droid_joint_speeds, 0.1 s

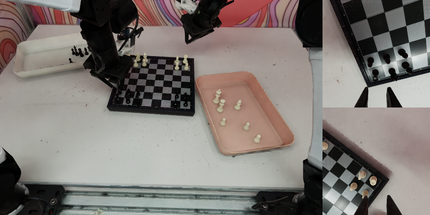R joints 25 122 105 -47 -3 -9, 464 -82 113, 37 23 -90, 56 -83 2, 23. L joints -33 98 70 -54 -2 -12, 285 126 80, 13 -4 -99, -35 -94 -1, 22. Camera -141 -8 483, 66 2 -75, 3 -100 0

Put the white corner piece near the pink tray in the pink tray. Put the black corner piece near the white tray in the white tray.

[-0.14, 0.68, 0.85, -0.62, -0.43, -1.40, 0.77, 0.00, 0.01, -0.05, 0.09, -0.02, -0.04, 0.82]
